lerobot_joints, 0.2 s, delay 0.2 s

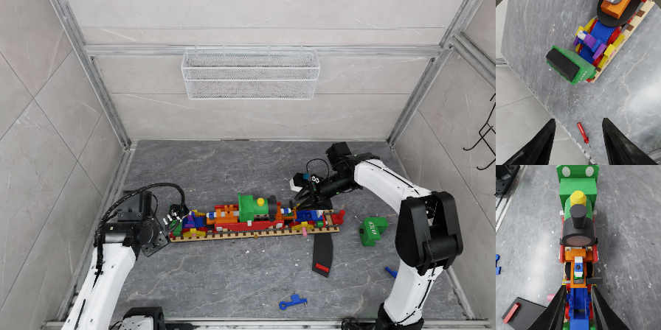R joints 13 109 82 -54 -44 -77, 348 -104 140, -4 71 -70, 100 7 1, 32. L joints 1 56 45 -50 -4 57, 245 321 153, 48 6 -87, -71 -55 -43, 61. Camera -120 65 888, 64 -1 -77, 0 -100 1
{"right_j1.pos": 13.3, "right_j2.pos": 108.7, "right_j3.pos": 82.0, "right_j4.pos": -54.3, "right_j5.pos": -44.5, "right_j6.pos": -77.4, "right_grip.pos": 34, "left_j1.pos": 1.4, "left_j2.pos": 56.0, "left_j3.pos": 44.6, "left_j4.pos": -49.8, "left_j5.pos": -3.8, "left_j6.pos": 57.2, "left_grip.pos": 64}

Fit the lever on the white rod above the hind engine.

{"right_j1.pos": 13.3, "right_j2.pos": 108.7, "right_j3.pos": 82.0, "right_j4.pos": -54.3, "right_j5.pos": -44.5, "right_j6.pos": -77.4, "right_grip.pos": 34, "left_j1.pos": 12.4, "left_j2.pos": 69.4, "left_j3.pos": 50.3, "left_j4.pos": -57.3, "left_j5.pos": -3.9, "left_j6.pos": 56.0, "left_grip.pos": 65}
